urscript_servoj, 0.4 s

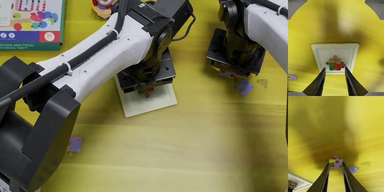R joints 12 110 71 -52 0 32, 328 -158 13, -1 0 -100, -33 -94 1, 29. L joints -36 114 81 -58 1 -51, 291 11 33, 0 0 -100, 25 -97 0, 45. Camera 1 0 853, 31 1 -95, 0 -100 -2
servoj([0.2149, 1.9191, 1.2440, -0.9142, 0.0079, 0.5543]) # right
rq_move(176) # right
servoj([-0.6366, 1.9914, 1.4208, -1.0123, 0.0112, -0.8837]) # left
rq_move(130) # left

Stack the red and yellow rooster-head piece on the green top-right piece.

servoj([0.2166, 1.8786, 1.2428, -0.9138, 0.0137, 0.5554]) # right
rq_move(192) # right
servoj([-0.6044, 1.7677, 1.2770, -1.0474, 0.0149, -0.7436]) # left
rq_move(128) # left
